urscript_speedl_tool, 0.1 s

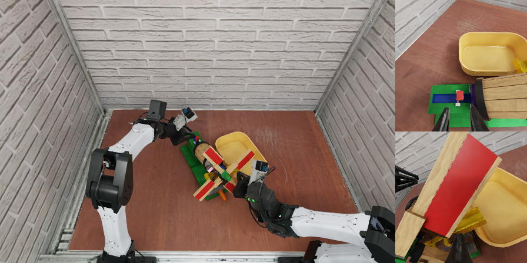R 157 750 410, -27 33 90, 90 42 11, 0. L -27 733 589, 73 59 34, 42 0 -91, 23. Camera 901, 0 77 63, 100 0 0

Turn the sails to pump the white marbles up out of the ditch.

speedl(in_tool([0.156, -0.085, 0.006, 0.05, -0.02, 0.01]), a=5) # right
rq_move(255) # right
speedl(in_tool([0.000, 0.000, 0.000, 0.00, 0.00, 0.00]), a=5) # left
rq_move(193) # left
